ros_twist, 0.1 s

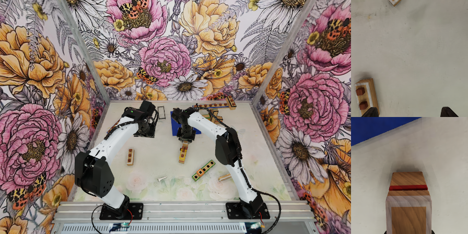R 356 -20 54, -3 -3 -100, -25 -97 3, 31. L 337 201 171, 33 2 -95, -6 -100 -4, 55. Camera -124 54 866, 64 -1 -77, -1 -100 1

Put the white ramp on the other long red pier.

right_twist: {linear: {x: 0.003, y: -0.008, z: 0.005}, angular: {x: 0.25, y: 0.00, z: -0.04}}
right_gripper: {position: 0.000}
left_twist: {linear: {x: 0.000, y: 0.000, z: 0.000}, angular: {x: 0.00, y: 0.00, z: 0.00}}
left_gripper: {position: 0.055}
